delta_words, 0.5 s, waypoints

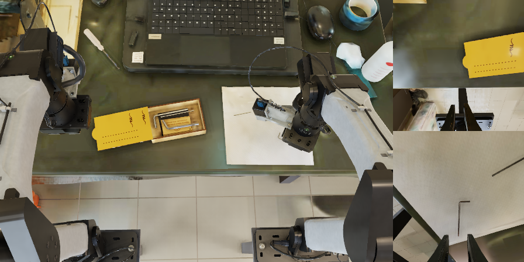R 246 792 247, 1 100 -2, 43 1 90, 24. L -232 719 243, 0 100 -1, 100 0 2, 12. Camera 823, 3 95 31, 100 -3 0

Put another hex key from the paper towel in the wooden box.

R right 2 up 1 near 1 tipaway 1 cw 1 tipleft 1 open 1 L right 0 tipaway 0 close 1
